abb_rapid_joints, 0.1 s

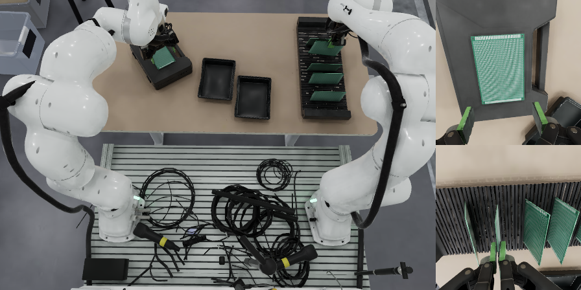R joints 3 9 -5 -111 8 121 87, 598 -412 121, 1 10 -99, -100 3 0, 3. L joints -16 4 0 -121 -3 128 -46, 543 253 104, 4 -5 -100, 53 -85 6, 82. Camera -215 18 1148, 35 1 -94, 2 -100 -1
T_ROB_R: MoveAbsJ [2.8,9.4,-5.1,-111.4,8.0,120.6,86.8], vmax, fine, tool0;
T_ROB_R: g_MoveTo 3.0;
T_ROB_L: MoveAbsJ [-16.1,4.2,0.3,-121.4,-2.9,127.7,-45.7], vmax, fine, tool0;
T_ROB_L: g_MoveTo 82.0;

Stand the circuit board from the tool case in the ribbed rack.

T_ROB_R: MoveAbsJ [2.6,9.5,-5.2,-111.7,8.0,121.0,86.6], vmax, fine, tool0;
T_ROB_R: g_MoveTo 0.0;
T_ROB_L: MoveAbsJ [-16.0,4.6,0.4,-121.8,-3.0,128.7,-45.2], vmax, fine, tool0;
